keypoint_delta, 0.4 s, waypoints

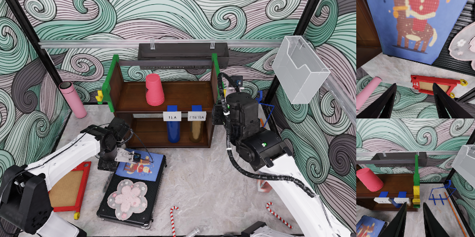R 144 465 470, -3 31 95, 100 4 1, 33. L -280 747 420, -21 95 22, -6 22 -97, 70. Camera 880, -1 76 65, 100 1 0

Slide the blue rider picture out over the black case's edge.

R506519477476493497483510502 L511515536469483457495520467
